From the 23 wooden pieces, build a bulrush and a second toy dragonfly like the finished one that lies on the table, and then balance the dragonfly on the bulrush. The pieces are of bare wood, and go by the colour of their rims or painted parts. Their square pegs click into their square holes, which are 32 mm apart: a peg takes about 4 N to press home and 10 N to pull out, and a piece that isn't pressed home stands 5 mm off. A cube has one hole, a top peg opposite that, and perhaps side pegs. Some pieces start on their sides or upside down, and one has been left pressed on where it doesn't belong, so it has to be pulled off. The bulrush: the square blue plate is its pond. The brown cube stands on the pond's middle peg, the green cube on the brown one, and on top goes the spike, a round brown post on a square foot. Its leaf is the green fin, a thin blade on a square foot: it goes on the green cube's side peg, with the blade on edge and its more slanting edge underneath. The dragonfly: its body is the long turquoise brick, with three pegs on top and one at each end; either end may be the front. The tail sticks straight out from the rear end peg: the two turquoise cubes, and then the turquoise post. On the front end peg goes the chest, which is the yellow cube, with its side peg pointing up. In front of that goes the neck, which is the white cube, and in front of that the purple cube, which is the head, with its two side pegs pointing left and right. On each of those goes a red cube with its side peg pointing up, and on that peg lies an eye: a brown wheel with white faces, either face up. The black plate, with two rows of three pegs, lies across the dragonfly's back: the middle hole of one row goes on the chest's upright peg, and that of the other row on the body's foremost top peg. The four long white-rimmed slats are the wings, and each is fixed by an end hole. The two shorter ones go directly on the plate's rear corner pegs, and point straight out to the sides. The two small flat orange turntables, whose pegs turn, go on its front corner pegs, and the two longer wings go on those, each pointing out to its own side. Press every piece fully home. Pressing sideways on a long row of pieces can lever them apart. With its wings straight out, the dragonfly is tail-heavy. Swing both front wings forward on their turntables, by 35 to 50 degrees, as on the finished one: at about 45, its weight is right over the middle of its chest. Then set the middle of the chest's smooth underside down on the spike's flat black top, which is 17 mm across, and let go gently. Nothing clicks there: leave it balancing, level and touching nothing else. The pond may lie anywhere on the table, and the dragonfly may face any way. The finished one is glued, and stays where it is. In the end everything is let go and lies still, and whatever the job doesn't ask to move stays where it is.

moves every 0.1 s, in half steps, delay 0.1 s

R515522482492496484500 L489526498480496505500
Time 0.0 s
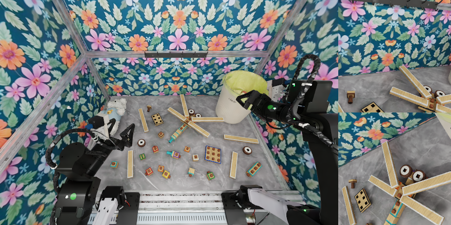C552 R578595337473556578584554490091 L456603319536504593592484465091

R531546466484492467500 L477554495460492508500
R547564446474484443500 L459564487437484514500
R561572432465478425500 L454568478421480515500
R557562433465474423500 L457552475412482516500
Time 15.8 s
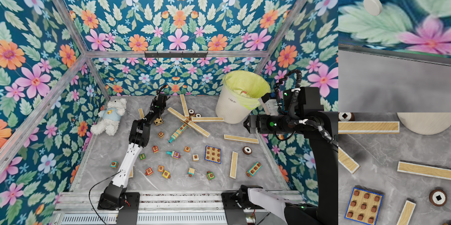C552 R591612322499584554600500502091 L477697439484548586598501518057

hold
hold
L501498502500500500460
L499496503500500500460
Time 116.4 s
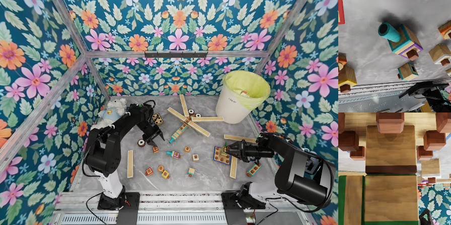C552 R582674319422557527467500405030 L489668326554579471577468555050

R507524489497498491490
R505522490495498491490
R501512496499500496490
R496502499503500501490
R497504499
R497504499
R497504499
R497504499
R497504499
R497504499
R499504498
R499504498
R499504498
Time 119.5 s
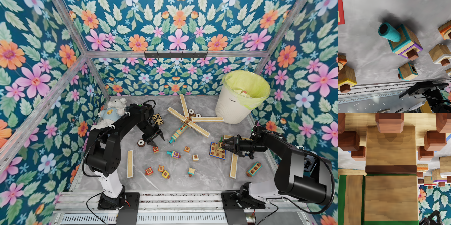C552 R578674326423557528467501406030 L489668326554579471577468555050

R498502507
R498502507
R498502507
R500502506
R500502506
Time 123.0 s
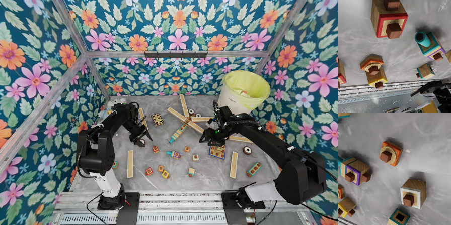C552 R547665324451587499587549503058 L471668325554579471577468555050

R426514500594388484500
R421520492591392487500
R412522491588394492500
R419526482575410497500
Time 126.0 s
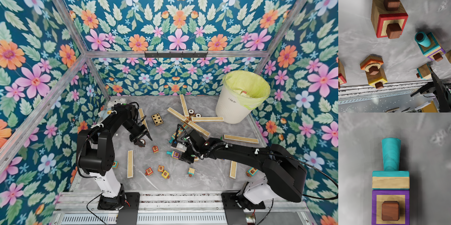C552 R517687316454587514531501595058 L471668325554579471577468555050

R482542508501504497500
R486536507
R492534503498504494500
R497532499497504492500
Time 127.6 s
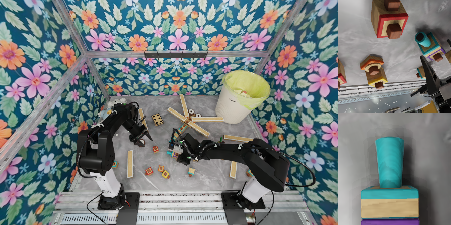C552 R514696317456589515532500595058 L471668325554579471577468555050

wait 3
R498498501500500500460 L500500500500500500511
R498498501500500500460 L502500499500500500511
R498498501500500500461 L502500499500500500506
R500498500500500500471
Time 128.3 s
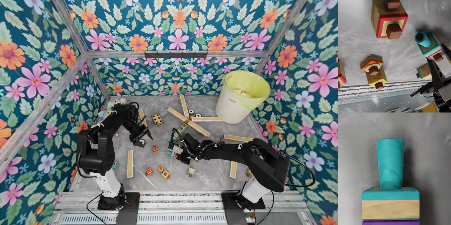C552 R514696317456589515532500595031 L471668326554579471577468555061

R500498500500500500471
R500498500500500500471
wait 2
R503502497497500499490 L503500501501502497500
R507504495 L504498505503502497500
R499482492496496501490 L519490506517506483500
R492462490496492506490 L535480509530510470500
R476432491493480530490 L547468507551518452500
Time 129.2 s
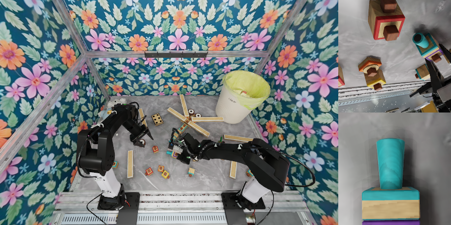C552 R514696317456589514532501595031 L472669326556578472576465554061

R461406492493468553490 L554448509572522439500
R462398501498462568490 L555442506584522432500
R466402512503462575490 L555442506588522429500
R472424505507462568490 L550458504574520440500
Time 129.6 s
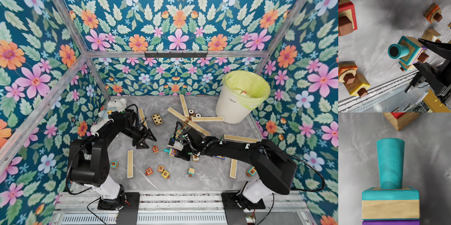C552 R510685318438578506522510597031 L479666323573567486567435536061

R478440497506464559490 L546470503563518450500
R479450495508470546490 L544480504544512468500
R483462495506474536490 L542484504531508479500
R487476494505480526490 L534482507523506486500
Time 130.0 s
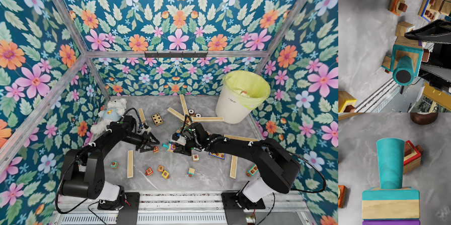C552 R506677321420560499508512599031 L484666320584554494554418517061

R492486496504486518490 L524482509515504488500
R497490499502490512490 L514480510514502491500
R499492498503492509490 L511480507512502492500
R502494499503494508490 L508482506510502492500
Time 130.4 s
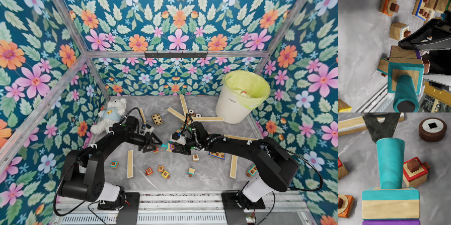C552 R505675320416555496503512599031 L487666320585552494552416513061

R502494499503494508490 L508482504511502494500
R502496499502496506490 L506482504509502495500
R504496501502496506490 L506482504509502495500
R504498499502496506490 L505484502509500495500
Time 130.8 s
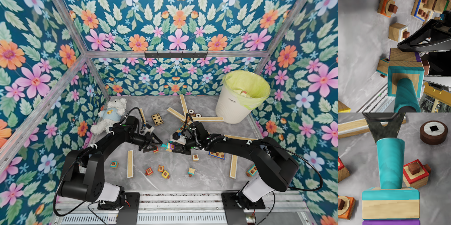C552 R505674320415553495501511599031 L487666321586551494551415512061

L503486503507500495500
R502504495 L503492501
R502508493
R503508497
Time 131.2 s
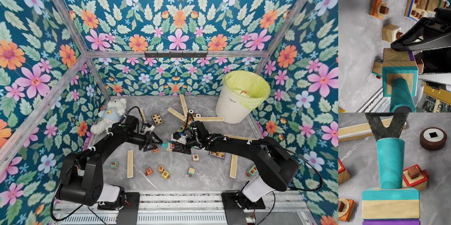C552 R505673320414551494499510599031 L488663321587549496550414509061

R501506497
hold
hold
hold
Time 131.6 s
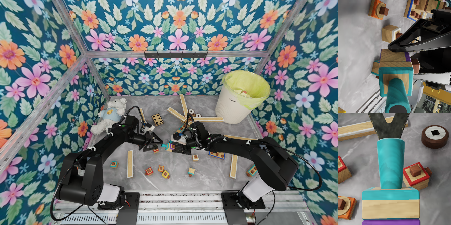C552 R505674320414551494499511599031 L488663321587549496549413509061

hold
L519512506503500508500
L539520510505500513500
L543528513505498513500
L534530518504494511500
L524532519503492508500
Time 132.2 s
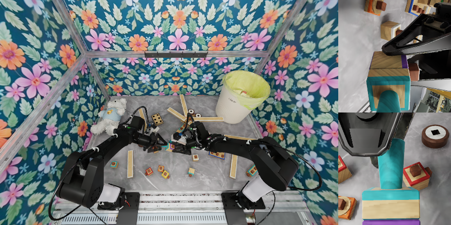C552 R505674320414551494499511599031 L495665319586551493552415507061

L522530515503492508500
L521530512502494506500
L518526509502496506500
L512516511502496506500
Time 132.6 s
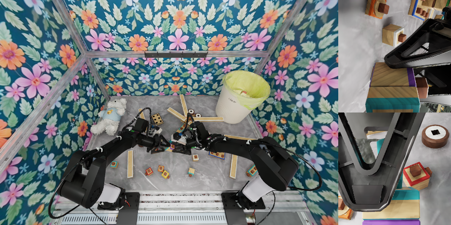C552 R505674320414551494499511599031 L499669319585552493552415508061

L508508510503498503500
L504506511
L500508511
L500508511
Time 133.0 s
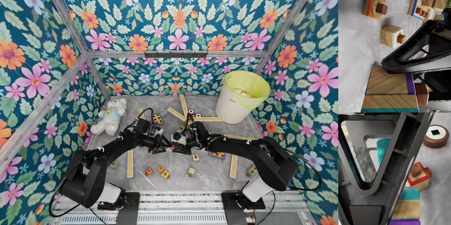C552 R505674320414551494499511599031 L500669319585552493552415508061

L499508509
L499508509
L499510509
L499510509
L498508507
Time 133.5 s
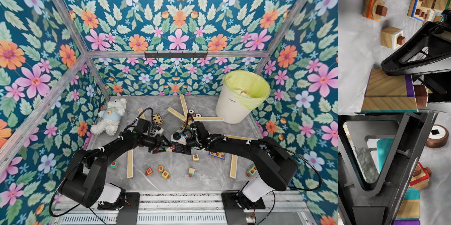C552 R505674320414551494499511599031 L500669319585552494552415508061

L499504504
hold
hold
hold
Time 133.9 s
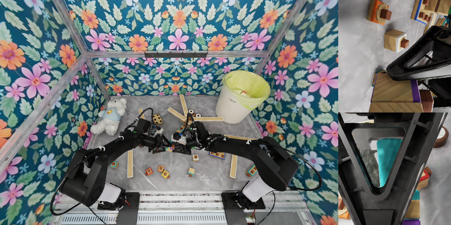C552 R505674320414551494499511599031 L500670320585553495553416508061

L500498500500500500460
L500498500500500500460
L500498500500500500460
L498500501502500499470
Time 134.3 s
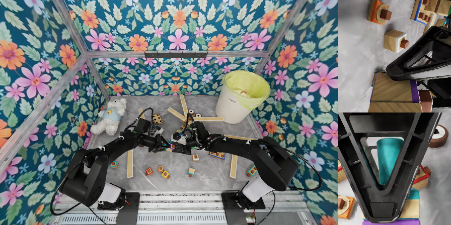C552 R505674320414551494499510599031 L500670320585553495553416508031

L500500500502500499470
L500500500502500499470
hold
hold
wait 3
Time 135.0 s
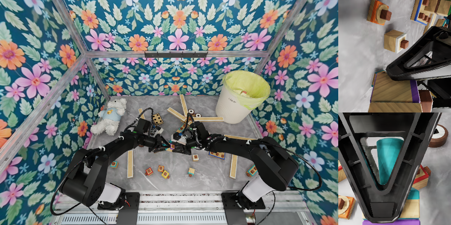C552 R505675320414551494500510599031 L500670320585553495553416508030

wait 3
L491498499499500503490
L485498499498498505490
L473480501503494514490
L465464502507490521490
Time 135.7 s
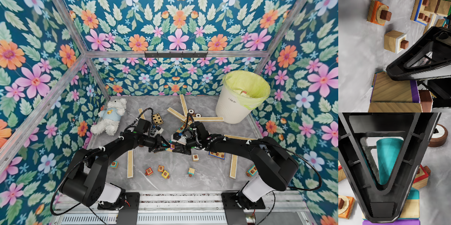C552 R505674320414551494499510599031 L500670320585553495553416508030

L460442508515488524490
R510508503497504492490 L460428514521486522490
R518520502493506487490 L463428515522488520490
R525536498490508482490 L467430514522488515490
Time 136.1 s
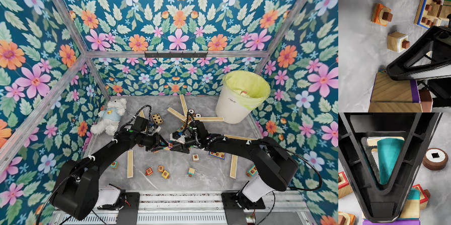C552 R501668320410543493494504600031 L497664320579561502561421506030

R533552497486510477490 L470434512522490514490
R539564495483512474490 L473436514521490512490
R543572496479514471490 L475434513521490512490
R547580494476516468490 L475432513521490512490
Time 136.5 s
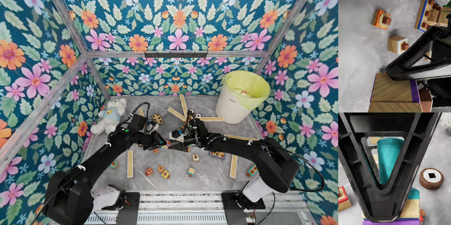C552 R499664321408539492491499600031 L494659320576565507565424504030

R549588495473516465490 L477428514524490509490
R551596495472518461490 L480422515525492506490
R554604496469518460490 L482430515522492503490
R557610495468520458490 L484438516522494501490
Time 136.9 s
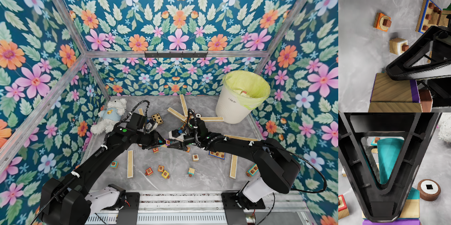C552 R497659321407535492489494599031 L493654319573568511568427502030

R559616494466520457490 L484444516519494500490
R560616496466520457490 L486446515519496500490
R560618496466520457490 L486444515518496498490
R559616494466520457490 L486444515518496498490
R560618496466520457490 L487444517518496498490
R560618496466520457490 L487446517519496500490
R560618496466520457490 L487446517519496500490
R560618496466522457490 L487446517519496500490
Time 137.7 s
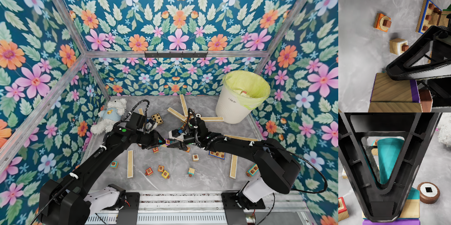C552 R497659321406534492489493599031 L493654319572568512569427502030

R560618496465522455490 L487446517518496498490
R560618496465522455490 L487446517518496498490
R560618496465522455490 L487446517518496498490
R560618496465522455490 L500500500500500500490
R560618496465522455490
R560618496465522455490
R557610499468522458490 L497490503
R556606502471522459490 L496486506
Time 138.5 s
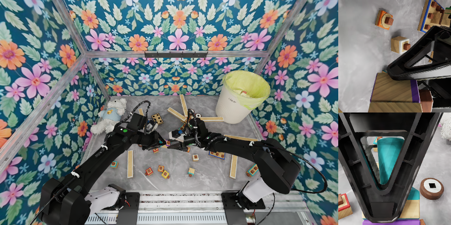C552 R497660320407535491489496599031 L494655319572569510569427504030

R556606502471522459490 L496486506
R526556495481508475490 L497482503502500495490
R497504491493496492490 L501478502500498489490
R504520475478492474490 L499476496492494477490
R512536462467488459490 L497474492486492465490
R515542452455484444490 L493476486477488453490
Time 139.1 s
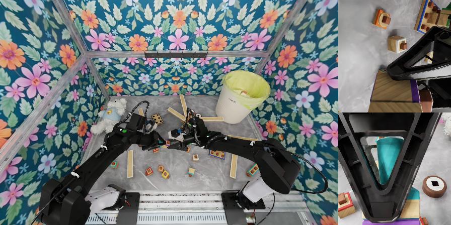C552 R497660319409539488487500599031 L493655318575565510565424507030

R519546440450480435490 L492478482471486447490
R516540442449478433490 L486482479468482444490
R512532445450478435490 L485482480468482444490
R506526456458480441490 L483486483471482449490
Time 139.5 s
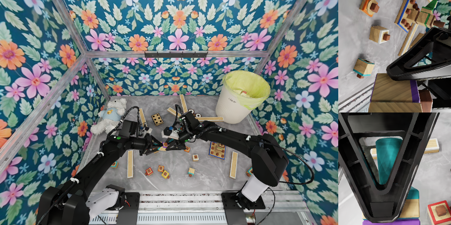C552 R495661316421555471480521596031 L490657315587549510544415527030

R501518466465482449490 L485490482474484456490
R502512476475488460490 L490492484482490466490
R501508485483492470490 L493492487487494475490
R505506490488498479490 L500488494492498484490
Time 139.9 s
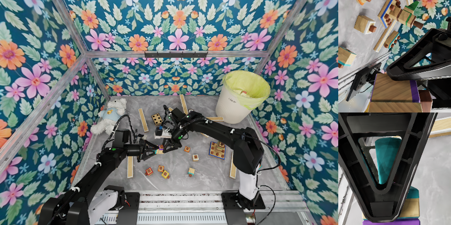C552 R492662313437563455476539589031 L486659312593533514524413544030

R506506494493500486490 L501486497497502491490
R507506495496502489490 L502486499500502494490
R506506498499502490490 L502488499
R506506498499502492490 L502488499
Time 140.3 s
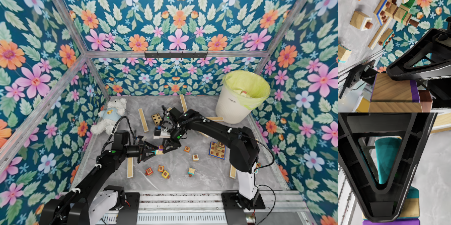C552 R492662312439564453476542588031 L486659311594530515520414546030

R504506499499502492490 L502488499
R504506499499502492490 L502488499
R504508499499500492490 L504488499
R504508499500500494490 L502490499
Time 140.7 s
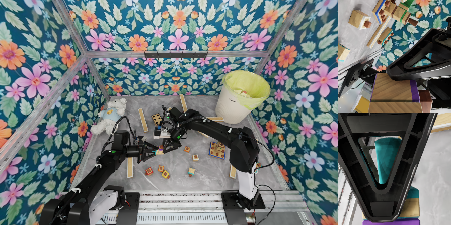C552 R492662312440564453477542588031 L486659311595529515519414547030

R502510499 L502492499
R502512499 L501494502
R502512499 L502494499
R502512499 L500494500
R502510499 L500494500
R502510499 L500494500
R502510499 L502494499
R502510499 L502494499
R502508499 L503494501
R502508499 L501494502
R502508499 L501494502
R502508499 L501494502
R502508499 L503494501
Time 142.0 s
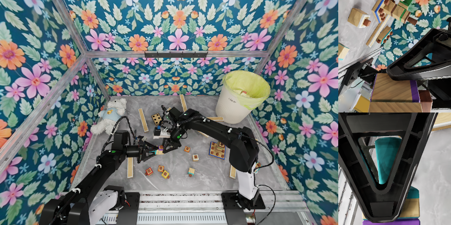C552 R492661312440565453477543587031 L486658311595528514519414547030

R502508499 L501494502
R502508499 L501494502
R502508499 L501494502504502499514
R502508499 L501494502504502499505
R502508499 L501494502
R502500499 L501496502
L501494504
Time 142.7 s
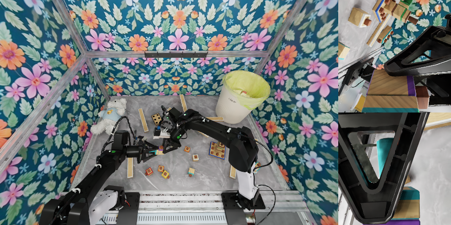C552 R492662312441565453478544587031 L486658311595529514519414547036

L501494504
L501494504
L501494502
L503494501
L501494502
L497492503
L497492503
L498492501
L500492500
R503500497 L499494498
